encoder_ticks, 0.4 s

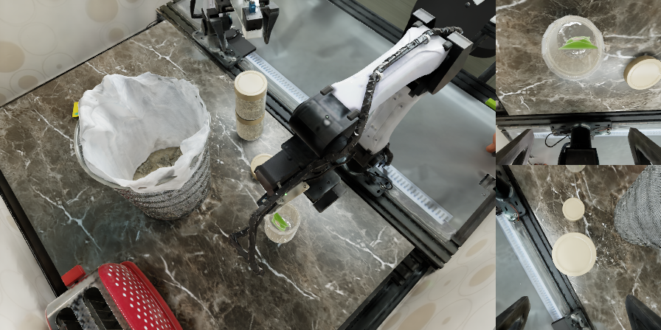R joints 69 89 108 -88 3 5, 121 -15 301, 17 32 -93, 89 -46 1, 93. L joints -5 84 76 -89 0 0, 213 286 179, -11 1 -99, -8 -100 0, 94. Camera 479 406 792, -30 -34 -89, -75 66 0
2830,3060,3279,1048,2081,2109,93,1995,2999,2916,1036,2050,2049,94

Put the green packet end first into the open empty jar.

2830,3060,3279,1048,2081,2109,94,1995,2988,2903,1060,2049,2042,94
